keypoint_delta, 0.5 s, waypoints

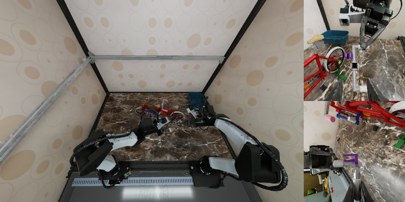R 234 619 312, -86 49 17, 52 81 27, 12. L 119 610 296, 90 22 37, 36 8 -93, 38. Camera 793, 1 76 65, 100 -1 0

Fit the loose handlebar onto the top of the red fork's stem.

R533331566515510540506482546 L354495559475498578434497563
